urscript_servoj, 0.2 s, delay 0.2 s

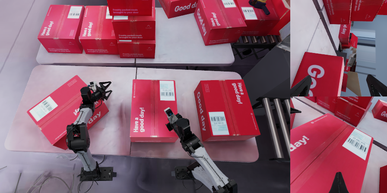R joints 28 61 50 -16 5 -11, 322 -150 267, 82 35 -45, 48 -85 21, 0. L joints 5 117 76 22 50 -79, 548 232 192, 68 -70 -21, 19 -11 98, 94. Camera -17 0 1248, 42 -1 -91, -1 -100 1
servoj([0.4955, 1.0597, 0.8720, -0.2840, 0.0843, -0.1948]) # right
rq_move(255) # right
servoj([0.0940, 2.0452, 1.3267, 0.3905, 0.8732, -1.3818]) # left
rq_move(2) # left

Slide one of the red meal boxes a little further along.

servoj([0.1344, 1.9666, 1.2501, 0.3742, 0.9091, -1.3616]) # left
rq_move(0) # left
